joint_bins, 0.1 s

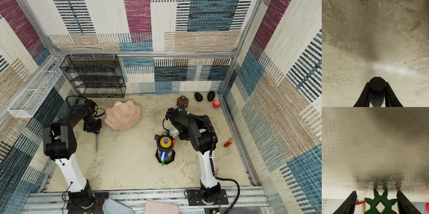R joints 21 121 85 -65 27 -67, 352 -253 17, -1 -49 -87, 100 0 -2, 60. L joints 4 114 87 -60 -2 -7, 380 341 47, 2 3 -100, 21 -98 -3, 20. Camera -132 -73 893, 64 -1 -77, -3 -100 -1

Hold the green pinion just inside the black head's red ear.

127 127 127 129 126 127 164 128 128 128 128 128 128 19
